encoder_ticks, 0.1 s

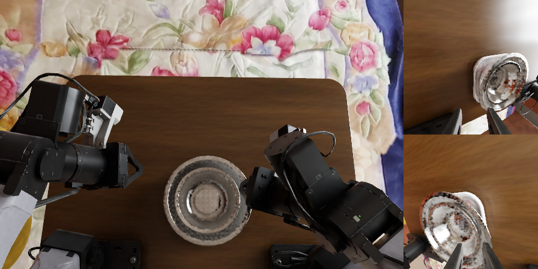R joints 37 47 35 -52 -11 53, 134 -81 104, 21 41 -89, -17 -88 -45, 25. L joints -9 57 48 -70 26 -13, 157 137 139, 9 -45 -89, 0 -89 45, 32. Camera 55 4 719, 28 1 -96, 2 -100 -1
2470,2588,2450,1456,1924,2649,25,1941,2698,2596,1249,2340,1906,32

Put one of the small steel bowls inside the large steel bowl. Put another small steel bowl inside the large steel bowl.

2286,2601,2526,1308,1842,2425,33,1941,2698,2596,1249,2340,1905,33
